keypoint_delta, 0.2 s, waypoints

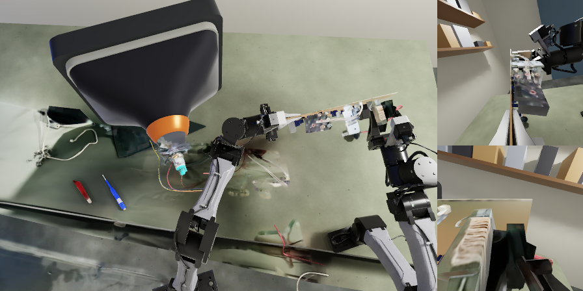R 439 755 371, -14 -11 98, 96 -25 11, 52. L 210 770 367, 97 -17 16, 21 31 -93, 4. Camera 1156, 0 94 35, 100 0 0

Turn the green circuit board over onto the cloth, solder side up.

R499476476535417486458438474 L496436467499495499500488486
